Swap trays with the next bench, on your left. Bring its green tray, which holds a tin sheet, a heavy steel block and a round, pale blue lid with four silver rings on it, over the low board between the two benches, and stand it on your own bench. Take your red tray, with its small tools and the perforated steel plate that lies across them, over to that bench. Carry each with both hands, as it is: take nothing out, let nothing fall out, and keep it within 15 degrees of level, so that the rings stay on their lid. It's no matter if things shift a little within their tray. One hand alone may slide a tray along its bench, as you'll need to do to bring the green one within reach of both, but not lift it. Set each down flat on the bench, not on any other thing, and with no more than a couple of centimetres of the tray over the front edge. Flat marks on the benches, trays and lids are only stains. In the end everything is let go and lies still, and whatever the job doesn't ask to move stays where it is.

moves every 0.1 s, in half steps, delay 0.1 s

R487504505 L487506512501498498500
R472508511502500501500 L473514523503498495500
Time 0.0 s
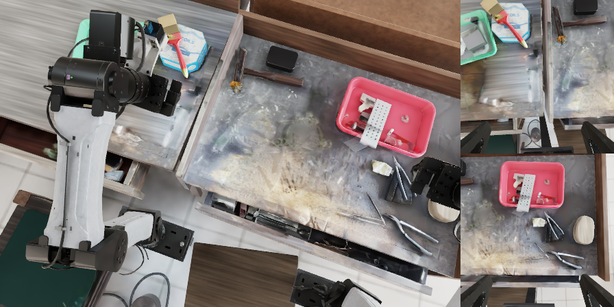C573 R599651285512589545595503468095 L462653331517589541593499464095

R453512516505500503495 L455524541504496493492
R440514517507500502495 L446528553506498490492
R444506516509502502500 L454524555508500490495
R445504518511504501500 L458524560509502487494
R443508521511506503500 L456524563511504487494
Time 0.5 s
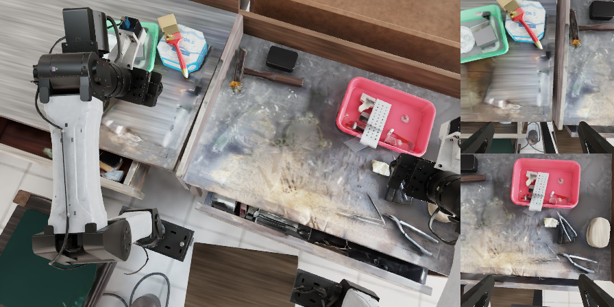C573 R588654289508588547596506472090 L450659339518589543596495472085

R438512522511506503500 L451524564513502486500
R436512525511506503492 L447528567513502486493
R437508527513508503492 L449528567513502486493
R439508528513508503500 L449526567513502488500
R441508528513510503500 L447526567513502488493
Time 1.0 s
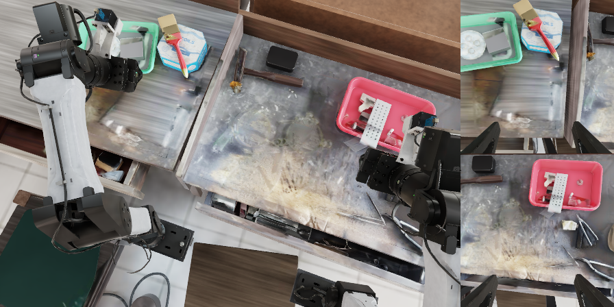C573 R575658294505587550596509475083 L439665349521586547596490476076

R441508528515510502500 L447526567513500488494
R441508528516510504500 L445526566515500486500
R441508528514510505492 L445522568517500487494
R442506530514510505492 L444516570518500489494
R442508531513510503495 L442512573518500489500
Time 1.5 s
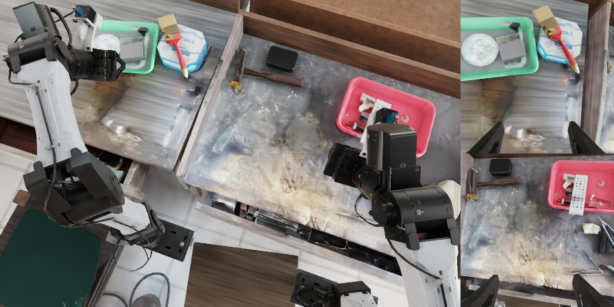C573 R560661298502584554596513476077 L427674359525583550597483480066

R441518534511508503495 L440510573520498489493
R441520534511508503500 L440512571520498489493
R441518534511508503500 L441514569518498489500
R437516535511508503500 L442516571518496489494
R437516535511508503500 L440516571518496489494
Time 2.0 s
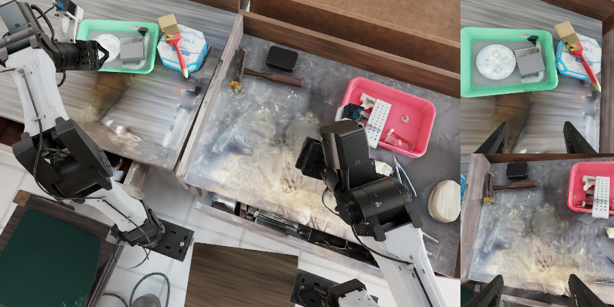C573 R545665304499581559596517478071 L413681372527578556596478484056

R439516534511508503500 L439518567518496489500
R439516534513508503492 L437518568517494487493
R439516534513508503492 L439522567515494488493
R437516535513508503500 L441522567515494488500
R437516535511508503500 L441524567515494488494
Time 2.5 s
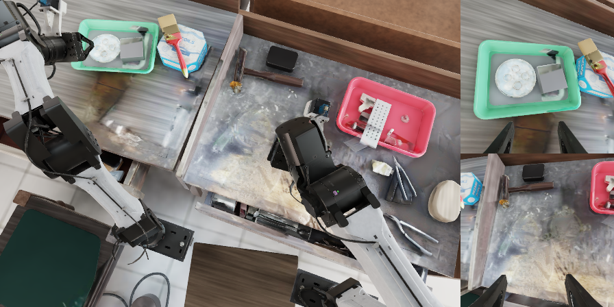C573 R532669309498578562596520479063 L402688382527574561596475488046

R437512535512508505500 L440526565515492488494
R435504535514508505500 L440528563515492486500
R431496538516506506492 L441532561515492486494
R430492541518506508492 L443536560515492486494
R435494537516506506500 L448534555513494488500
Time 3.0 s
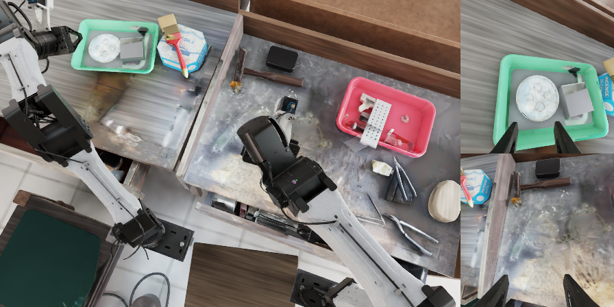C573 R518674314497577564595522479058 L390696394527569567595470492037

R454492530514506505500 L463522542512496491500
R461490526514506505500 L472520536510498491500
R467488525514506505500 L480518528508498492500
R467488523511506503500 L480520528509500494500
R468490521509504504500 L485526520507500494500
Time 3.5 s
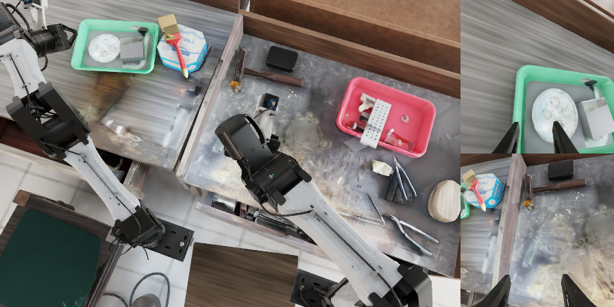C573 R510676318495574568595525480056 L384702401527566570594468494036

R473492517509504502500 L486524518507500494500
R479492514509504502500 L486518516507500494500
R479490514509504502500 L486512518509500494500
R481490515509504502500 L486510516509500496500
R481490515509504502500 L487512514507500496500
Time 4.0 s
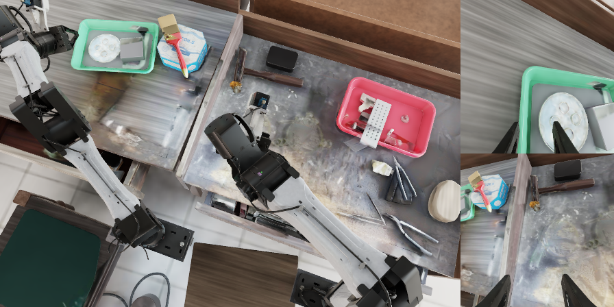C573 R505677320494572569594527480056 L382707403527565571594466495036

R483490513506504500500 L487512514507500496500
R486490510506502500500 L488510511505500495500
R490488509506502500500 L492506508505500495500
R495490505506504499500 L493502506505502495500
R495490505506504499500 L495502503505502495500
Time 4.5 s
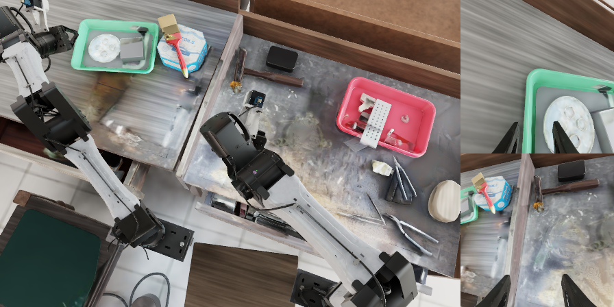C573 R503677321494571570594528480056 L381708405526564572594466496036

R495492505 L495502503505502497500
R495492505 L496504501503502495500
R498492507 L496504501
R499494504 L499502502
R500496502
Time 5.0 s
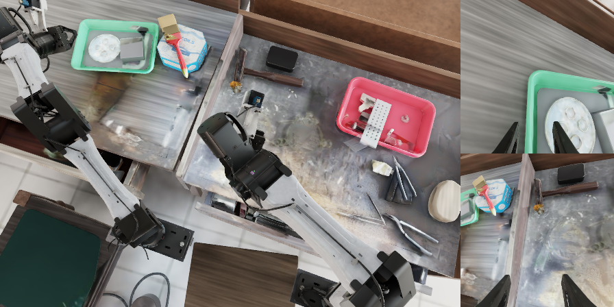C573 R503676321495570571594527479056 L380709405528563573593465495036

hold
hold
hold
hold
hold
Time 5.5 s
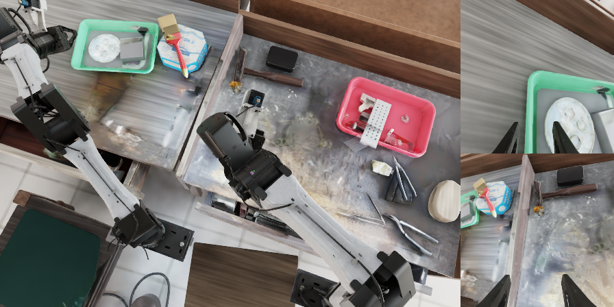C573 R503676321496570572594528479056 L380708405528562573593464494036

L496520501
L493536504
L491546504
L494544508
L499530511
L501518512
L503516512
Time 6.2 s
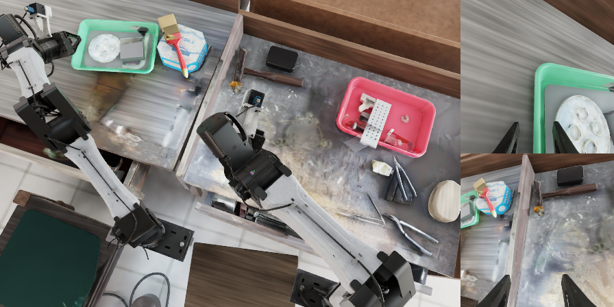C573 R503676321496570572594528479056 L380715406529563572593463495036

L505520511
L508528508
L510534506
L510534506
L510530506
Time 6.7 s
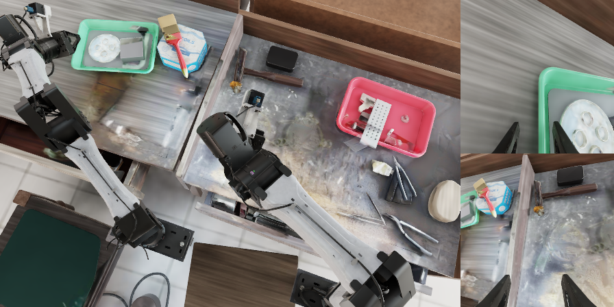C573 R503676321496570572594528479056 L379716407528562574593464495036

L509524504
L509520504
L509516502
L509516502
L509516502
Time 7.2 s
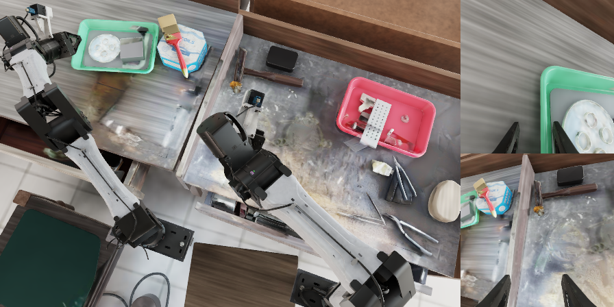C573 R503676321496570572594528479056 L379718407528562574593464495036

L509514502
L504510501
L500506500
L496504499
L496502499
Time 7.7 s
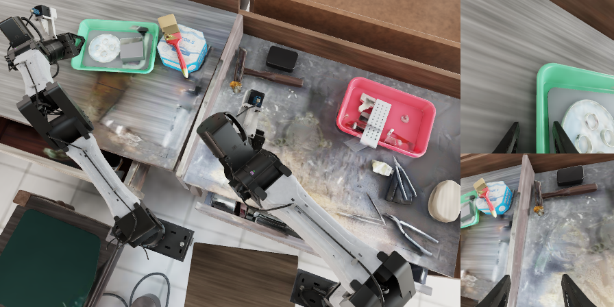C573 R503676321496570572594528479056 L381720408529562573593464494036

L496500499
hold
hold
R494502501498498500495 L505502497
R490502502500498500495 L512504497
R485504504 L510504498
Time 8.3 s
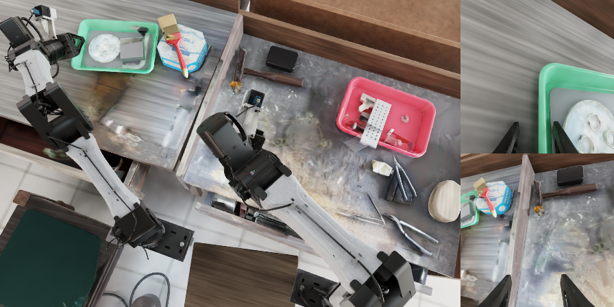C573 R503676321496570572594528479051 L380720408528561574594465494036

R479506507 L511504495
R472508511500500502500 L511504493495498497464
R469506514 L511504493493498498464
R463500518505502505500 L509500494496498499486
R461498518505502505500 L496502493496498507500
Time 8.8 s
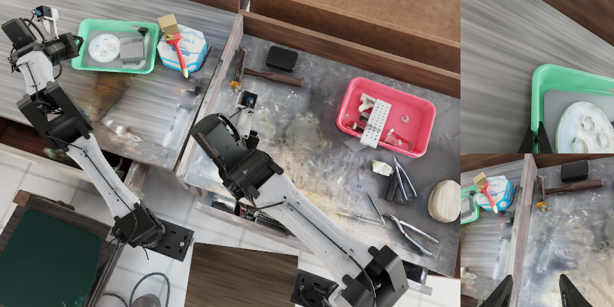C573 R498679321494570571594527480051 L383720409530560574592461494005

R458498521507502504495 L494510469493508506500
R457500524507504504495 L490516445491518506500
R455502524507504504500 L490518420491524504496
R455504524509504504500 L491520399491528506496
R455504524509504504500 L489520387491524506496
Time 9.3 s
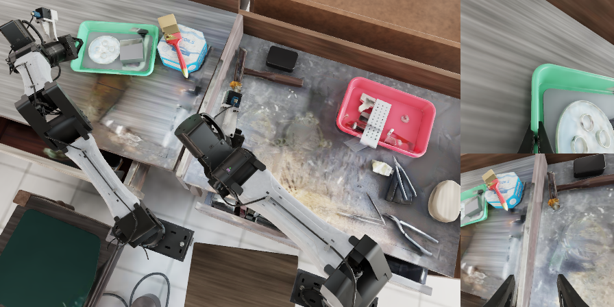C573 R491680323492569572594530482046 L382720405533560573591460492005

R457504526509504504500 L489518385496520507496
R455504526509506504495 L491518393496518507496
R457504526509506502495 L493516401500518508496
R457506526509506502500 L496516406501516510496
R457508524507504502500 L500516403501516510496
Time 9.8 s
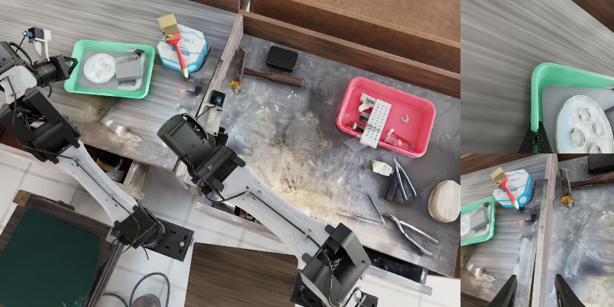C573 R480684326490567573593532483042 L381720386538561570590457489004

R458512523507506502500 L504514402501516510496
R458512523507506502500 L509514405501516510496
R458514523507506502500 L515514405500518508496
R460516523507504502500 L522514408500520508496
R460518523507504502495 L533514411500520508496
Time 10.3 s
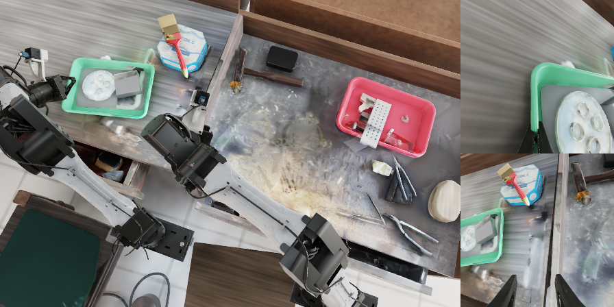C573 R473687328489566574593534484042 L382720372540561569589456488004

R462520522507504502495 L543512410500520506497
R460522523509506502500 L554512414499520504497
R460524521509506502500 L564510419500522502497
R462526520507506502500 L573510430500520502497
R464526522507504502500 L579508438500518500496
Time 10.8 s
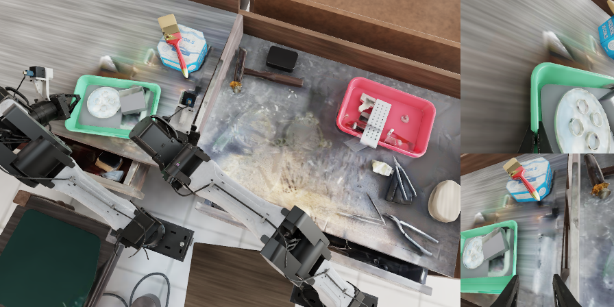C573 R465692330488564576592535484037 L388720358542561567588456484004

R468526521507504502500 L568506451500514500496
R470530520506504500500 L559506466500512498496
R470534520506506500500 L543506481500510498496
R470536518506506500500 L534506487501510498497
R481526515504506501500 L529506491499510496497
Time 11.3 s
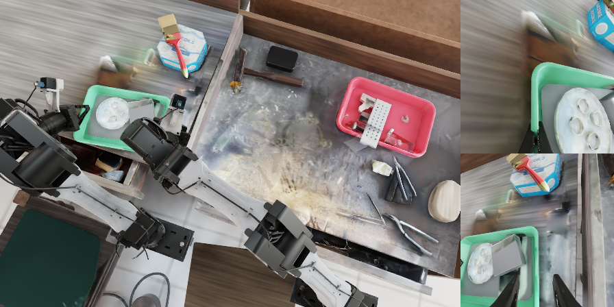C573 R458699332487563577592537485037 L395720351543561566589457482004

R485524514504504501495 L517502496502506500497
R487520514504504501495 L510500499503502503497
R486520516506504500500 L502500501504500507497
R489518513504504501500 L502500501503502505497
R492520510504504499500 L499498504504502507497
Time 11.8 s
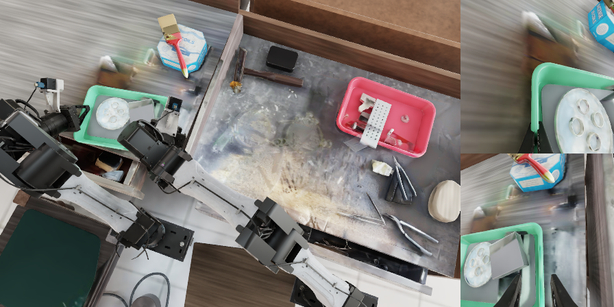C573 R455703333487563577592537485033 L395720351542561567589458483004

R494516510504504499500 L495496505504500507497
R492518510504504501500 L491494506506498509497
R492522510504504499500 L488492509507498511497
R492524510504504499500 L482492511507498513497
R494520510504504499500 L482492511507498513497
